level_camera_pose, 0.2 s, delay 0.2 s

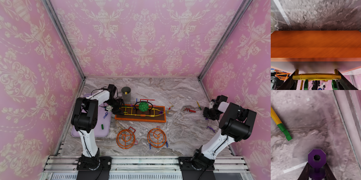R 546 866 434, 10 97 23, 91 1 -42, 25. L -95 823 463, 52 85 -3, 7 -1 100, 65. Camera 882, 0 78 63, 100 0 0
R637717359510597523591501458025 L476706366552585497507499600065

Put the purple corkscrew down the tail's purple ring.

R636708359509597524591502458000 L476706366552585497507499600062
